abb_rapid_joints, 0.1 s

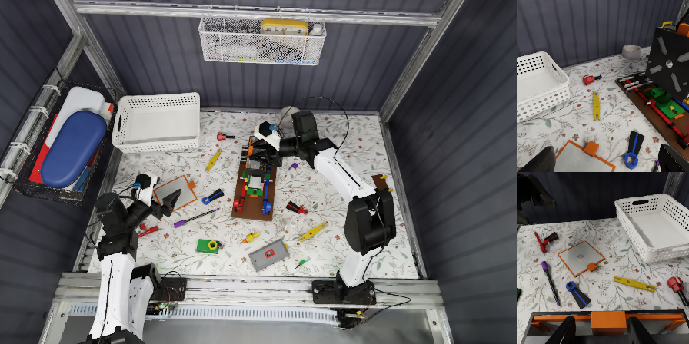R joints 20 106 86 -22 -56 -36, 390 -6 230, 9 93 -37, 99 -10 -3, 42. L joints 17 40 23 -6 44 17, 273 261 200, 83 -49 -25, -51 -86 1, 82. Camera -100 -15 981, 48 -1 -88, 2 -100 2
T_ROB_R: MoveAbsJ [20.5,106.4,86.4,-22.1,-56.3,-35.8], vmax, fine, tool0;
T_ROB_R: g_MoveTo 42.4;
T_ROB_L: MoveAbsJ [16.8,39.6,23.2,-6.3,44.5,17.0], vmax, fine, tool0;
T_ROB_L: g_MoveTo 81.9;

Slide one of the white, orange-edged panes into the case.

T_ROB_R: MoveAbsJ [20.5,106.2,86.3,-21.2,-56.5,-36.2], vmax, fine, tool0;
T_ROB_R: g_MoveTo 42.3;
T_ROB_L: g_MoveTo 82.0;
